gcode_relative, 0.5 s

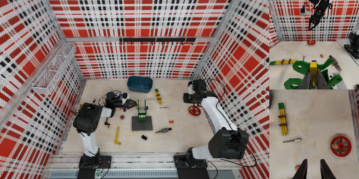R 363 -327 196, 53 -1 -85, -6 -100 -2, 22. L 335 40 183, 2 -100 0, -100 -2 1, 9. Camera -125 52 895, 64 0 -77, -1 -100 0

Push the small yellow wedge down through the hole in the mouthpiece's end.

T1 G91 G1 X0.0 Y0.0 Z0.0 A0.0 B0.0 C0.0 S20.9
T2 G91 G1 X-0.3 Y-0.4 Z-6.6 A0.0 B0.0 C0.0 S0.0
